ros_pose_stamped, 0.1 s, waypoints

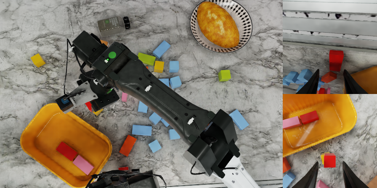R 310 135 88, -21 47 -86, 86 50 6, 48. L 94 45 42, 15 -9 -98, -3 99 -10, 50. Camera 152 -3 749, 25 -1 -97, -6 -100 0
right_pose: {position: {x: 0.3104, y: 0.1345, z: 0.0882}, orientation: {x: -0.475, y: -0.838, z: -0.160, w: 0.214}}
right_gripper: {position: 0.0482}
left_pose: {position: {x: 0.0944, y: 0.0455, z: 0.0424}, orientation: {x: -0.021, y: 0.996, z: -0.049, w: 0.075}}
left_gripper: {position: 0.0501}

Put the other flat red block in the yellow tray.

right_pose: {position: {x: 0.3133, y: 0.1344, z: 0.0805}, orientation: {x: -0.478, y: -0.840, z: -0.157, w: 0.200}}
right_gripper: {position: 0.0478}
left_pose: {position: {x: 0.0943, y: 0.0447, z: 0.0424}, orientation: {x: -0.022, y: 0.996, z: -0.052, w: 0.074}}
left_gripper: {position: 0.0514}
